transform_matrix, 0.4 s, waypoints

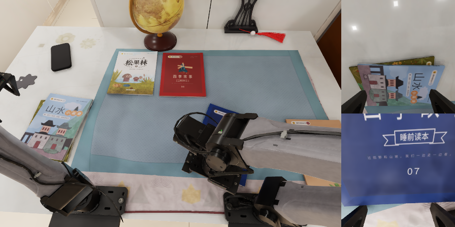R 77 -92 12, -1 -1 -100, -39 -92 1, 92. L 228 506 105, 1 0 -100, 99 -11 1, 91. Camera -45 -5 545, 51 5 -86, 5 -100 -2
right matrix: 0.922 -0.388 -0.014 0.077 -0.388 -0.922 -0.005 -0.092 -0.011 0.010 -1.000 0.012; gripper: 0.092
left matrix: 0.108 0.994 0.014 0.228 0.994 -0.108 -0.004 0.506 -0.002 0.014 -1.000 0.105; gripper: 0.091

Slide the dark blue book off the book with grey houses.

right matrix: 0.923 -0.385 -0.004 0.108 -0.385 -0.923 -0.001 -0.097 -0.004 0.002 -1.000 0.015
left gripper: 0.092
